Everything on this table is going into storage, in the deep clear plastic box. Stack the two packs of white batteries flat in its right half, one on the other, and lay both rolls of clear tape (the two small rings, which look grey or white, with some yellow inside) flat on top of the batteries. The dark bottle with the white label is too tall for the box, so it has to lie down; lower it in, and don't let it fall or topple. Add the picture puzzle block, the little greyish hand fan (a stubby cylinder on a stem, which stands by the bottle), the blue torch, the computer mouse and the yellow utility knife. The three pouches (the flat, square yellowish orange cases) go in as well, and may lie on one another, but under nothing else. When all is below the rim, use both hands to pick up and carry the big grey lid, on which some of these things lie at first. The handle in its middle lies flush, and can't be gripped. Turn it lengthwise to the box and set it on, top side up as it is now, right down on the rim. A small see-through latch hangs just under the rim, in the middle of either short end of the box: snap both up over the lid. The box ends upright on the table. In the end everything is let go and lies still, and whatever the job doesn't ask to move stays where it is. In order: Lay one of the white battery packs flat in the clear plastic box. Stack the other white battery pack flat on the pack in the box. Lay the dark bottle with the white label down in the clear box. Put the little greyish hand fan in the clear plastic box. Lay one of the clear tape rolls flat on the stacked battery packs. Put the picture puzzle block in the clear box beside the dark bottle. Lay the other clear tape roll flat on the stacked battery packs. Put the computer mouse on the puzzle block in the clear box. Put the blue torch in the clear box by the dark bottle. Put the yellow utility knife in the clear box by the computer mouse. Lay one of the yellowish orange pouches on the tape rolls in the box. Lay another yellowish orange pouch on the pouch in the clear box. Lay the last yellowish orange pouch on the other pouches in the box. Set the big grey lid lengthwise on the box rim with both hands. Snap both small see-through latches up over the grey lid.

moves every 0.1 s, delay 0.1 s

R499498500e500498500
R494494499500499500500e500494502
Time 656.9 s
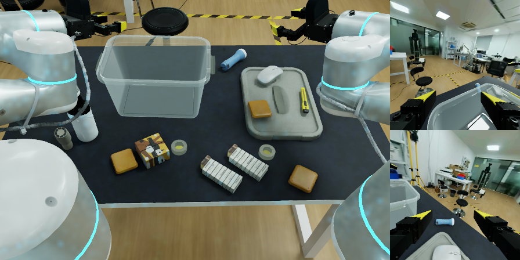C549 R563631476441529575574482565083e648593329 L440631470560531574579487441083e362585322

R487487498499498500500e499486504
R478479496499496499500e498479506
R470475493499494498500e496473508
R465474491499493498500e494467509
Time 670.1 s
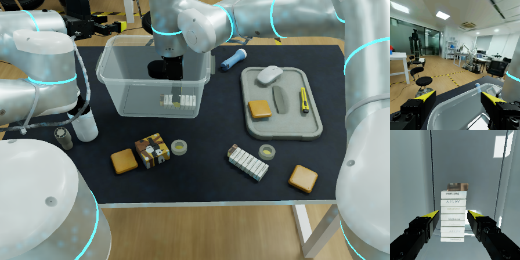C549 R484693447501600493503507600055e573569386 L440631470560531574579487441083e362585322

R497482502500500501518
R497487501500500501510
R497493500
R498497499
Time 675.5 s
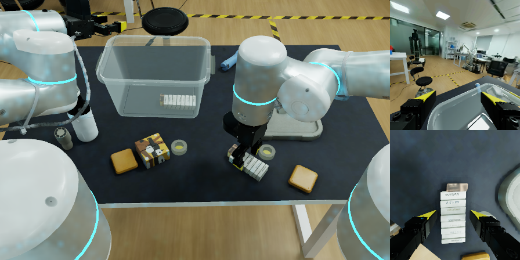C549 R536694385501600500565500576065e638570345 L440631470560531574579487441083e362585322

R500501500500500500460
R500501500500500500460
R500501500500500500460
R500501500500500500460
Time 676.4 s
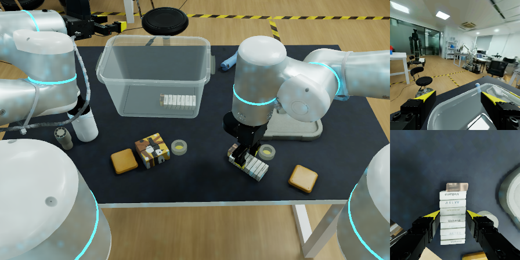C549 R536693385501600499566500575048e638570345 L440631470560531574579487441083e362585322

R500487501
R500487501
R500492500
R499496500
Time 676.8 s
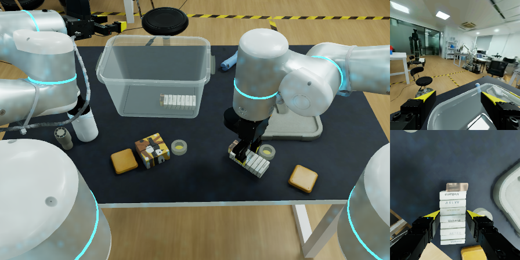C549 R536689385501600499566500575048e638568344 L440631470560531574579487441083e362585322

hold
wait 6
R501496508501498500490e499499501
R501486527502495498490e494495507
R499470553503493495490e486491517
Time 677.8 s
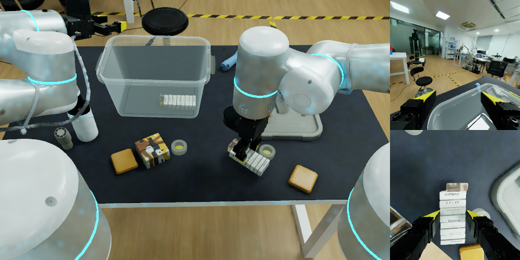C549 R536688387502600500563499577048e638567344 L440631470560531574579487441083e362585322

R491450576504489494490e477487526
R479430586504486496490e470484532
R467413585503485498490e465483534
R456402575501483501490e461483535
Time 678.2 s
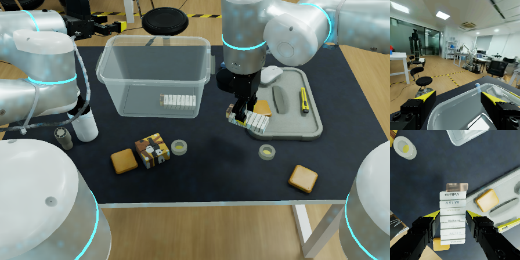C549 R534668412511599501547494588048e629562353 L440631470560531574579487441083e362585322

R445395561499481504490e458485535
R443397543497481506490e457487532
R443405526496481508490e459489528
R451419514495483508490e464492523
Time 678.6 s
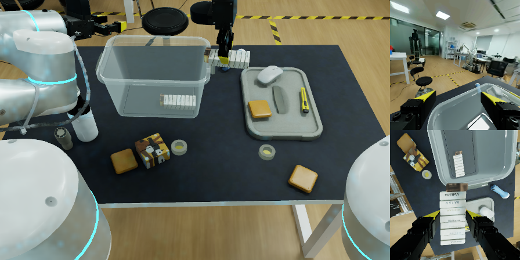C549 R517630430508600498520500598048e615556365 L440631470560531574579487441083e362585322

R461438506496487507490e471495518
R475461503498493505490e482498511
R488483502499497503490e492499505
R496496502
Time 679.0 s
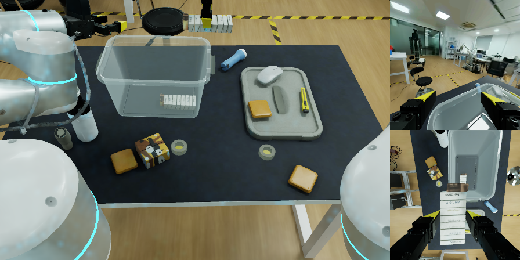C549 R505609432501600494503506600048e605554370 L440631470560531574579487441083e362585322

hold
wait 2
R495508503e496501503
R485529509498500501490e489506508
R474559515497500501490e480513515
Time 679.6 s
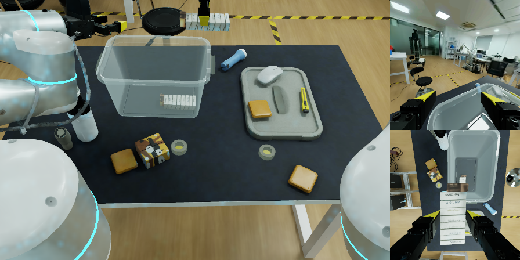C549 R502610433499600494503506600048e604554372 L440631470560531574579487441083e362585322

R467588519496501500490e471518521
R467607517496500499490e464522523
R472615514497500497490e461523522
R480612511498500496490e461523520
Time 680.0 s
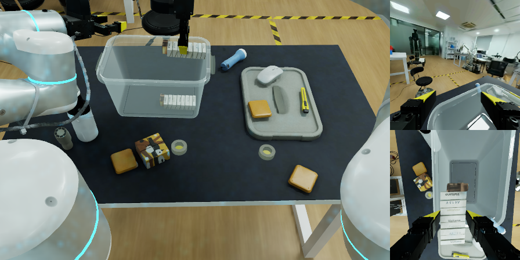C549 R489642443496600492504508600048e593560378 L440631470560531574579487441083e362585322

R488599508500499496490e464520516
R496578505501499496490e472516511
R500549502501499496490e482510507
R501522500e491505503
